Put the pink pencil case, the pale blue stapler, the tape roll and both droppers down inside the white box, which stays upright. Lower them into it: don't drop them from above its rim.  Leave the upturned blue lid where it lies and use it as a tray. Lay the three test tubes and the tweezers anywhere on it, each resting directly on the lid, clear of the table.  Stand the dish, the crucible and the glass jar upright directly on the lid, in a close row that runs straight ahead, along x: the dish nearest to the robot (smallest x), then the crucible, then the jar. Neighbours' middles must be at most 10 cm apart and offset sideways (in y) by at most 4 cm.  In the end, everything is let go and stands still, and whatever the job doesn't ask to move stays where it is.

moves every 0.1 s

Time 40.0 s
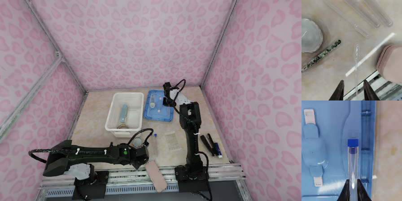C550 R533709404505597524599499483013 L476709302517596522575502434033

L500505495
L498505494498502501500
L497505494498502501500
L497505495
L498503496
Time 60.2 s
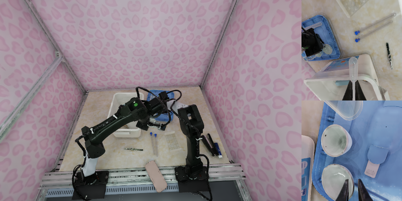C550 R507715395461587531592537512016 L490666342507596526468526409006

R496463477505491500500 L455486538496423482496
R490449462510482500500 L457482538499423479496
R483446439517471499517 L458480538502423477496
R478454424520464499517 L459478538504423476496
R476470416522462497510 L460478539505424475496
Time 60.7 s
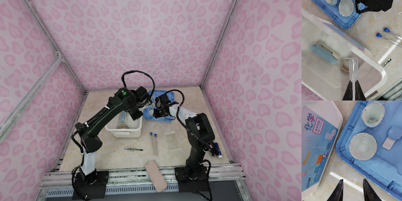C550 R504702378455584531587533536032 L474665355500597525552522418006

R476478419524462497500 L462480540507424474496
R474481425527463498500 L467481538508433476496
R473481429530465498500 L472481534510443478496
R467485433530466498500 L480482527510459483496
R462490436530467498500 L485483522509472487496
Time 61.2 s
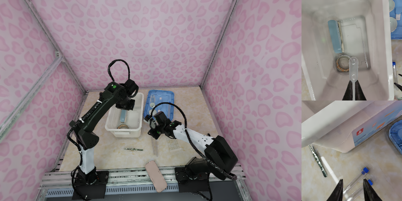C550 R493697342443578526557515581033 L460664367498596528598507482006

R451503444524467498500 L492484515509484491496
R444514449519468498500 L496484510508491494496
R445522466509474499500 L499484507507495495496
R449528479502479499500 L499483506507497496496
R460518497500488501500 L499483506507498496496
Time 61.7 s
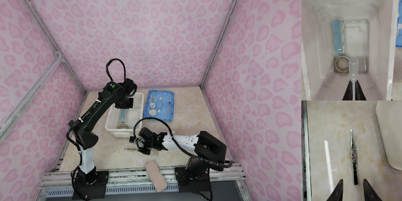C550 R475707318441580508515501599033 L458664370498596529600504495006

R465505507500493504500 L499483506507498497496
R475493507502497506500 L499484506507499497496
R484490504502498506500 L499487505506499498496
R491491502502499505500 L499491504504499498496
R493492501501499504500 L499497503
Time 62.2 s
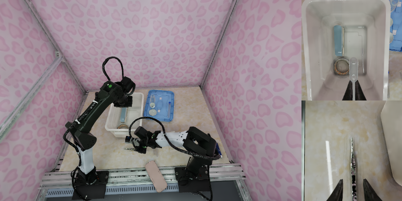C550 R468711320441580505511502599033 L458660371501594535600501496006

R493492501502499504500 L500500502
R493492501502500504500
R494492502502500504500
R495494501501500503500
R497495501
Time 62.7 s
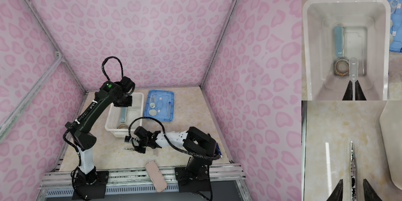C550 R467710320439579505510501600033 L458659371501593536600501497006

R498496500
R499497500
R499497500
R500497500
R500498500 L500502500
R500498500
R500498500
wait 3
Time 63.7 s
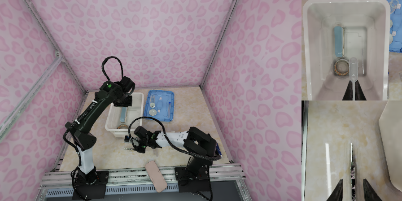C550 R466709321438578505510501600033 L458659371501593536600500497006

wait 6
R507493497501499500500 L505513502496501497496
R514486495 L511523504493502493496
R521484494501497500500 L522544501486504484496
R526489493500496498500 L533559498481507477496
R526513494498497495500 L536570494480507474496
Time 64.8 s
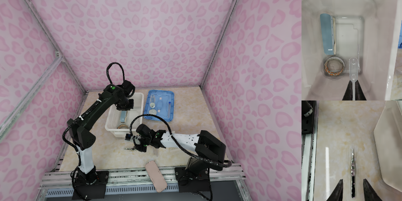C550 R467699320433574507508498600033 L460672371509597524600491497006

R526533497496498493500 L538569494483507472496
R522552498496499492500 L534566497488505476496
R515558500497500494500 L531562501491504479496
R508553500499499496500 L525558506496503484496
R505543502 L518559507498502489496
